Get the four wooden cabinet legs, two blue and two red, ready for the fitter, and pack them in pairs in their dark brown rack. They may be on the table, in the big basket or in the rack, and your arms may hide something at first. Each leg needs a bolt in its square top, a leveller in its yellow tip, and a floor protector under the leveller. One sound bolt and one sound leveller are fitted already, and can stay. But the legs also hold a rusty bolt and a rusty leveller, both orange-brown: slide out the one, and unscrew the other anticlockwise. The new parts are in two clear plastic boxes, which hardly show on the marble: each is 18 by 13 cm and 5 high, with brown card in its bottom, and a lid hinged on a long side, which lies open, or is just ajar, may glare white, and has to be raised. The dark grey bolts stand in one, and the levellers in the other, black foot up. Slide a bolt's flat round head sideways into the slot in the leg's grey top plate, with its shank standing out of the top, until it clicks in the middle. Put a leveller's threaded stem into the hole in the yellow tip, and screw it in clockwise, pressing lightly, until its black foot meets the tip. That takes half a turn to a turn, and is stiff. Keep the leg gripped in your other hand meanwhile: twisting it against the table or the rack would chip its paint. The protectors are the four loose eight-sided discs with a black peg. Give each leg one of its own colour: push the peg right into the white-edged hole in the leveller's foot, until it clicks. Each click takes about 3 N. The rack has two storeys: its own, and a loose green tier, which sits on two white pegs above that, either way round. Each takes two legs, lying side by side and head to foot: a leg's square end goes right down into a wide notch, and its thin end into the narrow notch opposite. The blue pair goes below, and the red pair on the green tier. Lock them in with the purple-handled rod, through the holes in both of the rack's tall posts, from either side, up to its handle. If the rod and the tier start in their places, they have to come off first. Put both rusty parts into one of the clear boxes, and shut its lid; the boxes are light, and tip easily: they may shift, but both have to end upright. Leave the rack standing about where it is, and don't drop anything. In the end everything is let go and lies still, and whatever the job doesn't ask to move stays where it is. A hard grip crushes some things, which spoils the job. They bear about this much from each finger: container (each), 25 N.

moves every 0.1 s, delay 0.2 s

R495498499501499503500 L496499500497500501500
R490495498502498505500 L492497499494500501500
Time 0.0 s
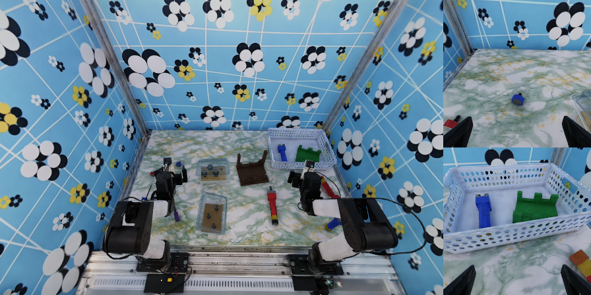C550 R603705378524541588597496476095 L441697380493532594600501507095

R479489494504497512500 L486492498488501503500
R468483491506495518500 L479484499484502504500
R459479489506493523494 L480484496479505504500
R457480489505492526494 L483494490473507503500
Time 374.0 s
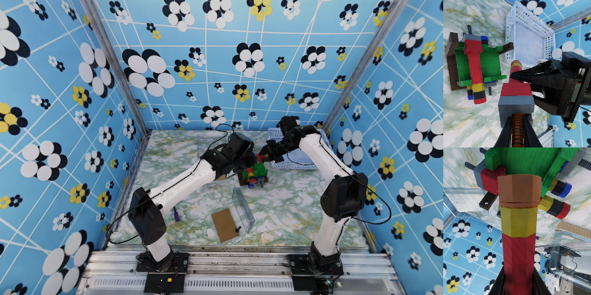C550 R542674375433574506534538414026 L534661366558565550574433500009

R502502501 L509487501502501498500
R503504502 L511486501503502498500
R503505502 L512487502503502498500
R503504502 L514485502503501497500
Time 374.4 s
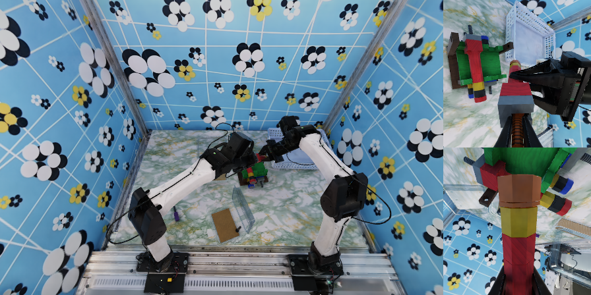C550 R542674375432573506534538414026 L533660365557565549575434501009

R503504502 L516485502502501497500
R503504502 L515485502502501497500
R503504502 L514486502
R502503502 L500500500500500500500
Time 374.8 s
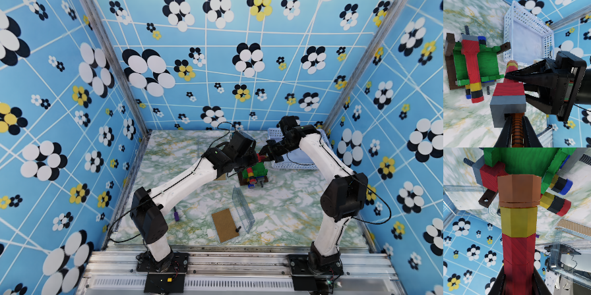C550 R542674375433574506534538414026 L536658365558564549574433499009

R502502502 L500500500
L499502500
hold
hold
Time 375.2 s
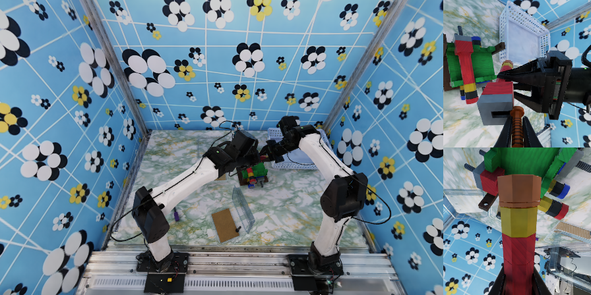C550 R543675376435575507535538414026 L537657365559564549574433498009

hold
L500500501
L500501501
L501501502
L502502502501499500500
L504502502502498499500
L506501502504498498500
L507500502503500497500
L507499502501502497500
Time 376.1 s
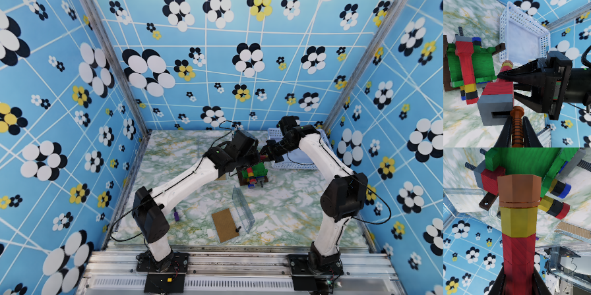C550 R542674376434575507534538414026 L537657366559563551574433498009

L507495502498503498500
L508494502495504499500
L509494501494503502500
L507500500494501506500
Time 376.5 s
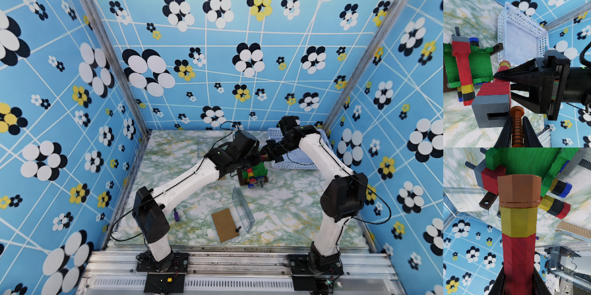C550 R542674376434575507534538414026 L539655365561562550573432496009

L504507499496497508500
L503510498498495508500
L502511498500495505500
L503507499501496502500
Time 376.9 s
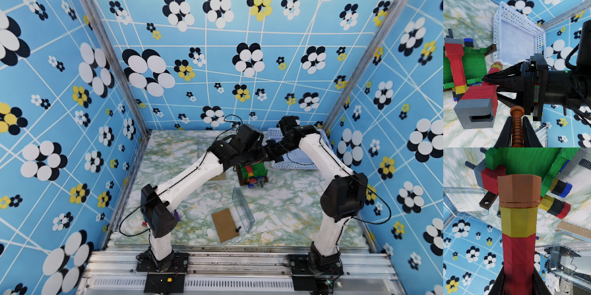C550 R542674376434574507534538414026 L541653366558565549575434498009

L502506502501498499500
L501506503500500498500
L501505503
L502500501
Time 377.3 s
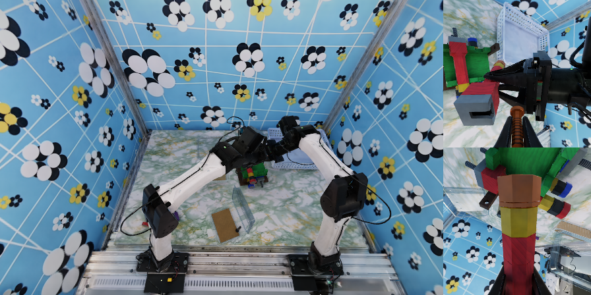C550 R542674376434574507535538414026 L542655365556566550577436499009

L503497500501501497500
L502498500
hold
hold
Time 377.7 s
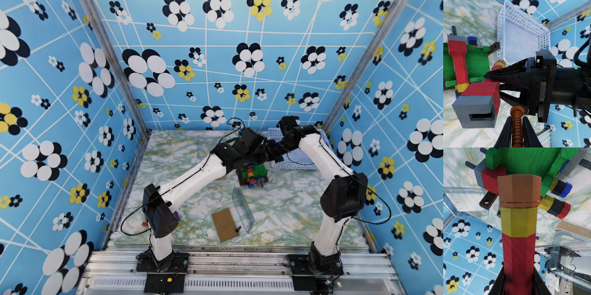C550 R542674376434574507535538414026 L542655366557566550576435498009

L500496500
L499495500
L499496500
L498496500
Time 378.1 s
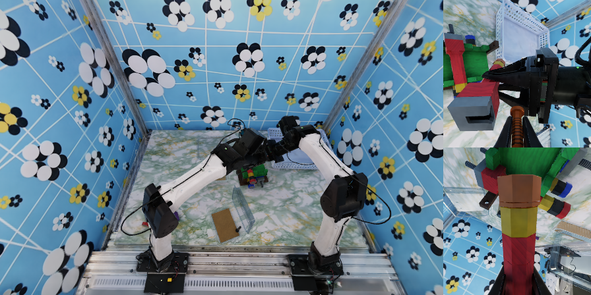C550 R542674376434574507535538414026 L543655365558565549575434498009

L499498500
hold
hold
hold
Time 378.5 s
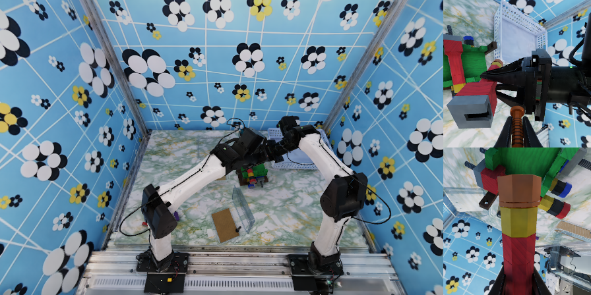C550 R542674376434575506535538414026 L543654365559564549575434497009

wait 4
L497498498499499500490
L494496496
L488489491500499501492
L482482486
L472480484502499504492
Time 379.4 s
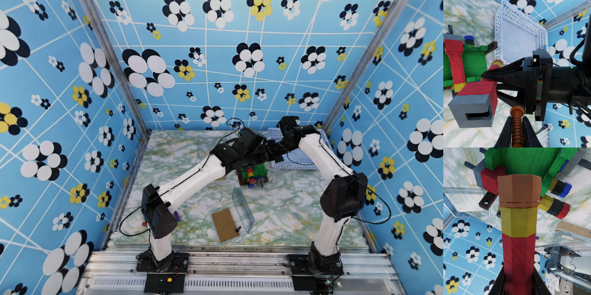C550 R542674376434575506535538414026 L542654365558565549575434498009

L465482484503499508492
L459498492504498513492
L454515499505496517492
L460524504504496518492
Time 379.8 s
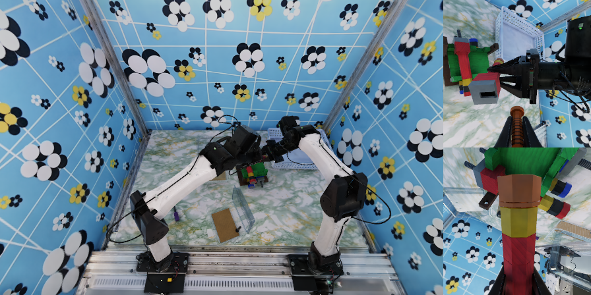C550 R542674376434575506535538414026 L534645360557563552575434496009

L464532509504496518492
L469533514505496517492
L469534516505496516492
L472532519506496515492
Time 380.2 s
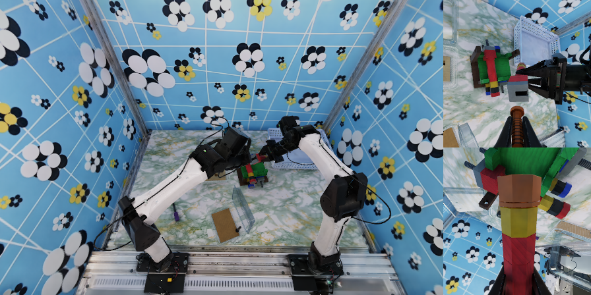C550 R542674376434575506535538414026 L522653361545570556585447499009

L476530521507497513492
L477530522507497513492
L479531523507497512492
L480531524507497512492
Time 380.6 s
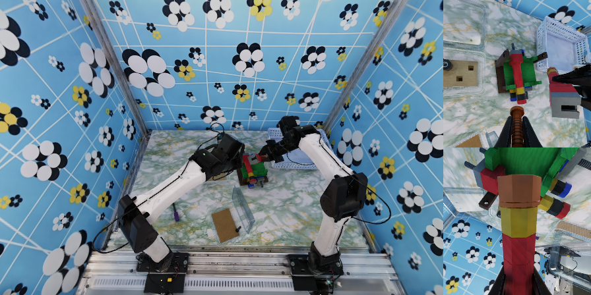C550 R542674376434575506535538414026 L513665366532574558591459502009

L481533524506497512492
L482536525505497513492
L484540526504497514492
L485545526503497515492
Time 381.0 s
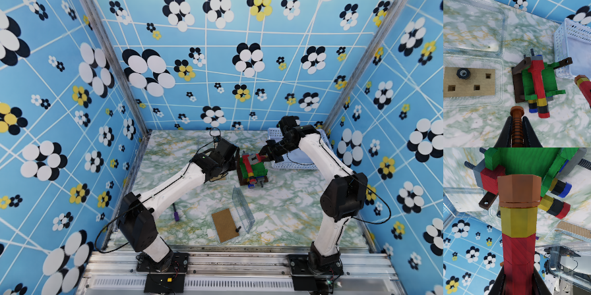C550 R542674376434575506535538414026 L506674372523574563595468503009

L485549524502498515492
L484548523502498515492
L485545523502498515492
L490533518502499512492
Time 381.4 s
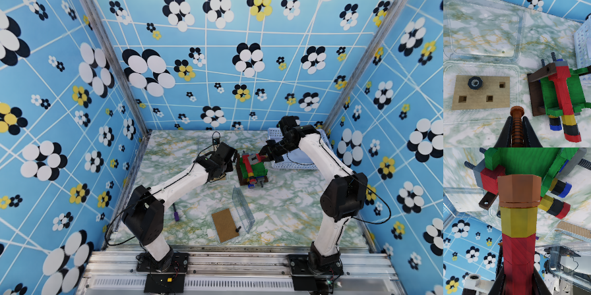C550 R542674376434575506535538414026 L501687378513576564598479506009

L492530515502500511492
L492527512502500510492
L491529511501500510492
L491530509500499510492
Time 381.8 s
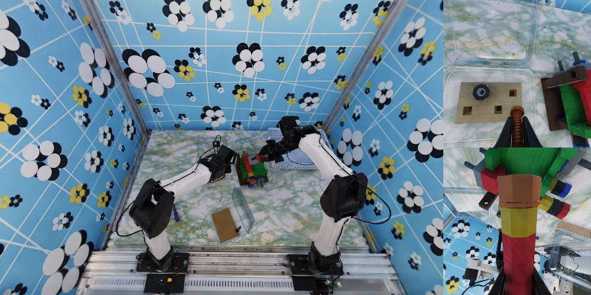C550 R542674376434575506535538414026 L499694382507575566599486506009

L492528507499499510492
L493524506499500509492
L494521504499500508492
L493520504499500507492
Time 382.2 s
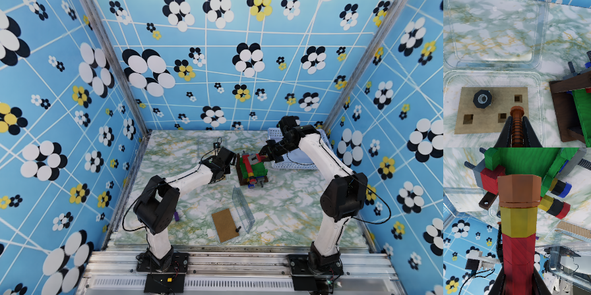C550 R542674376434575506535538414026 L498699384503575566599491506009

L493521503499500508492
L493524503498500508492
L493524502498499508492
L494522501498499507492
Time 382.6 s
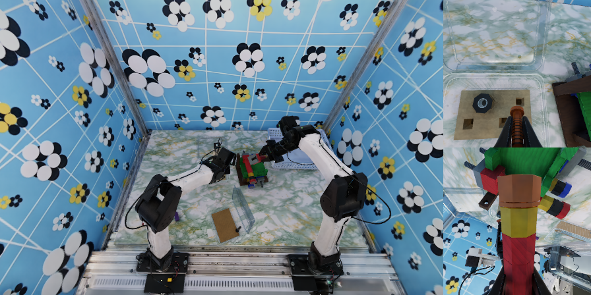C550 R542674376434575506535538414026 L498700386502574567600493505009

L494518500498499507492
L494516500498500506492
L495516499498500506492
L495516499498500506492
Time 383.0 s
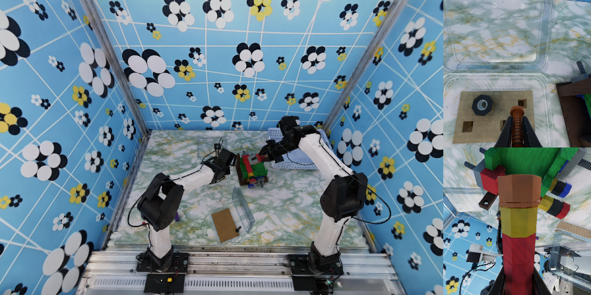C550 R542674376434575506535538414026 L497702386500574567600495506009

L495514499498499505492
L497509499498500503492
L499503499
hold
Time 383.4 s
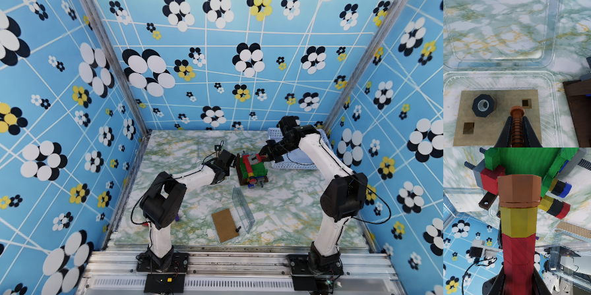C550 R542674376434575506535538414026 L496706386497575566600499506009

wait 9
L501501499
L501502499
L501505500
L501507500
L502505501
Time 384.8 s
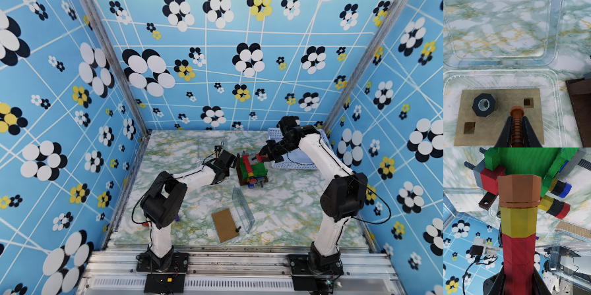C550 R542674376434575506535538414026 L496706385496576565600500506009

L502507502500499499492
L503508503
L503508503
L503509503
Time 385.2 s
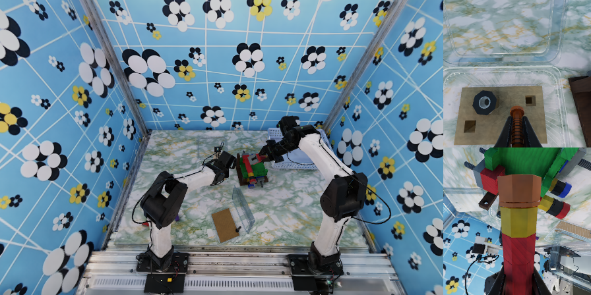C550 R542674376434575506535538414026 L495708385496577564600501506009

L503509503
L503509503
L503509504
L503509504
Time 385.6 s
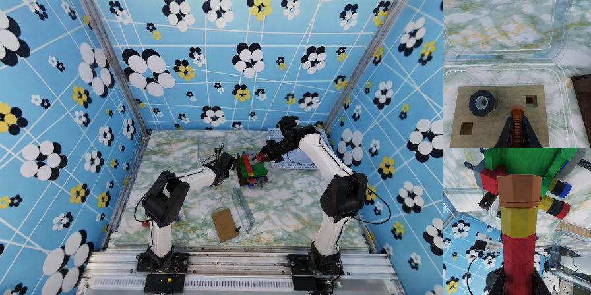C550 R542674376434575506535538414026 L495710385495577564600501506009

L503508504
L503509503
L503510503
L503507503
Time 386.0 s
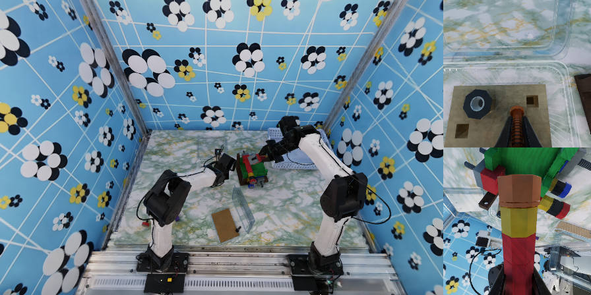C550 R542674376434575506535538414026 L496713385495577564600501506009

L503506503
L503504504
L503503504
L502504503
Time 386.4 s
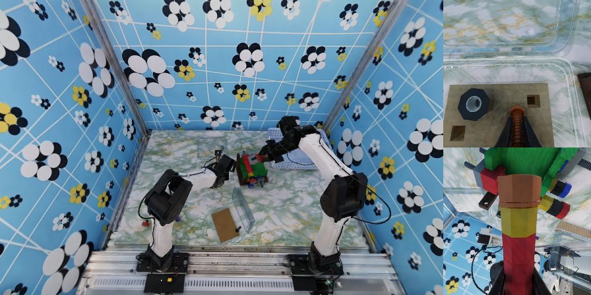C550 R542675376434575506535538414026 L496714385496577564600501506009

L502503503
L502503502
L502503502
L502503502
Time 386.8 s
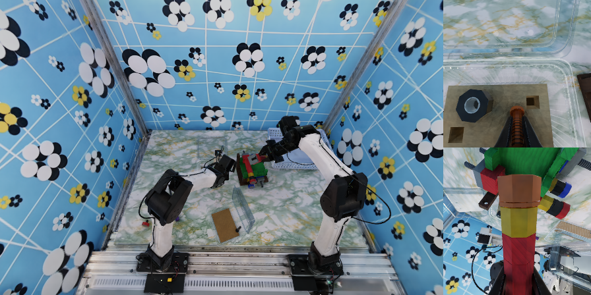C550 R542675376434575506535538414026 L496714385496577564600501506009

L502503502
L501502501
hold
hold
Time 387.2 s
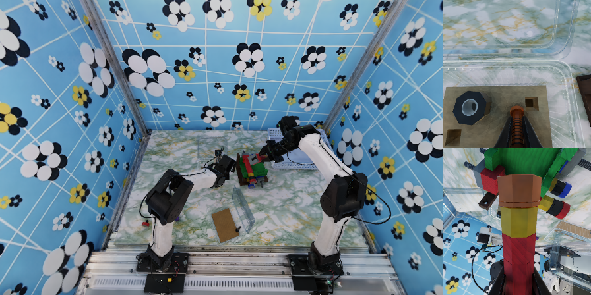C550 R542675376434575506535538414026 L496715386496576565600500506009

hold
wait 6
L500501499500500501514
L500501499500500501514
L500501499500500501512
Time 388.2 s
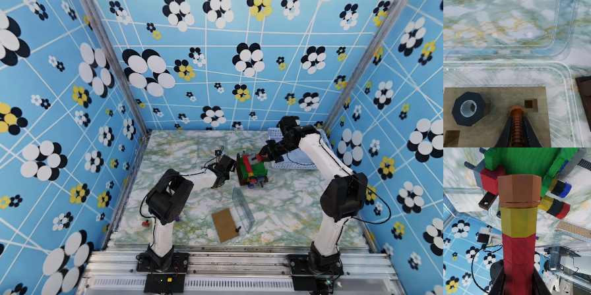C550 R542675376434575506535538414026 L496715386496576565600499506010

L500498500
L501496501
L500496501
L500490501
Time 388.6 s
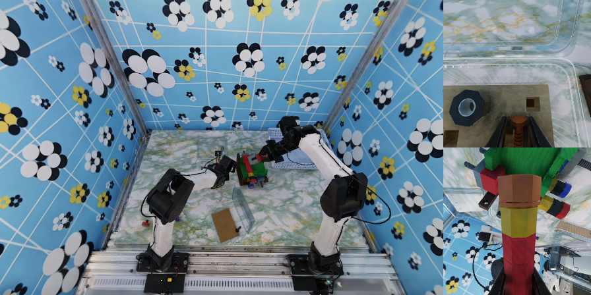C550 R542675376434575506535538414026 L496716386496576564600500507022

L500484501
L500470499500501499500
L500456496501502499500
L499450484502507497500
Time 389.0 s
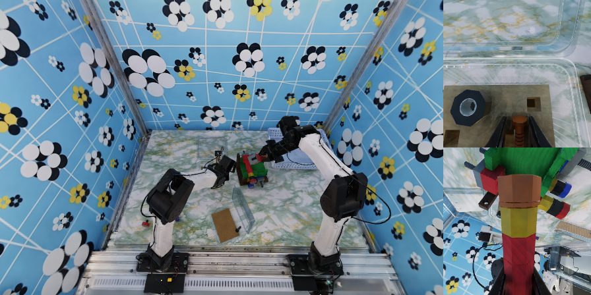C550 R542675376434575506535538414026 L495716385495577564600502507022

L501448475504513495500
L500460475503513496500
L501476467501515497500
L503487462500518498500
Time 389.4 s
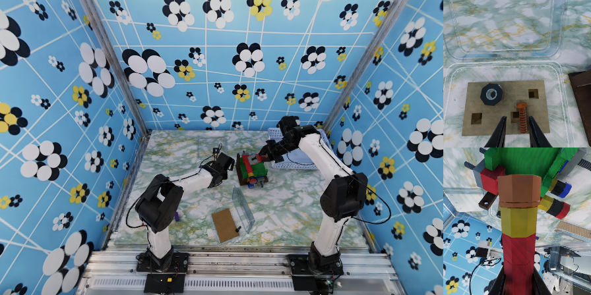C550 R542675376434575506535538414026 L493703380500575566600499502022

L503490454500520497500
L507484469502516496500
L511480473505517494500
L512483469505518495500
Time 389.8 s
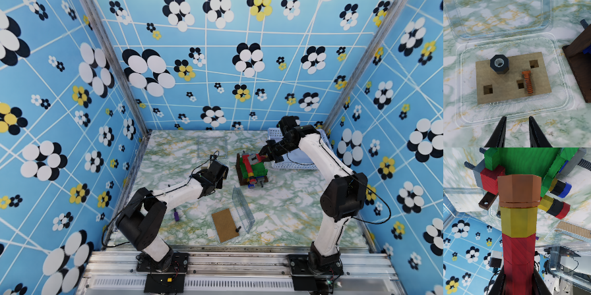C550 R542675376434575506535538414026 L490703367508577563599500488022

L509489459504520496500
L511487457505522495500
L512486458505523494500
L512488462505522494500
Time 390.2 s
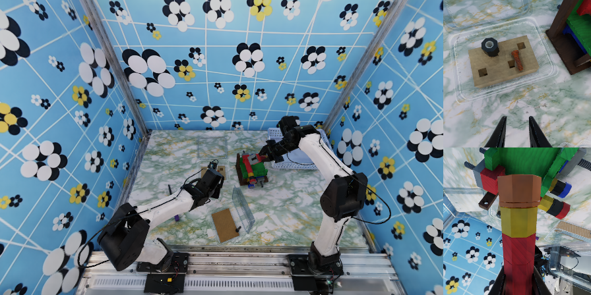C550 R542675376434575506535538414026 L491701355519575563596498473022

L514490462505523495500
L516492459505524495500
L515493465504521496500
L516494464505523495500
